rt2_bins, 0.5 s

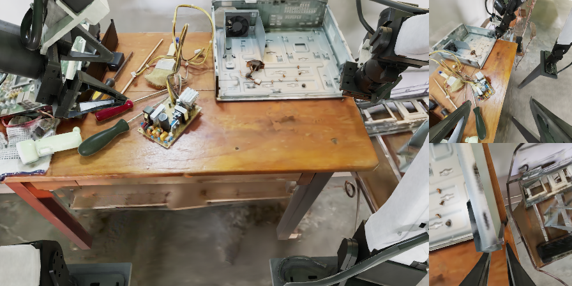R 420 -354 39, 44 -9 -89, -27 -96 -3, 21. L 249 130 251, 24 -78 -58, -95 -31 2, 91. Camera -82 0 548, 58 -4 -81, -4 -100 2

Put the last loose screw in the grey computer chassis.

0 131 128 119 129 129 127 197 128 128 128 128 128 128 0
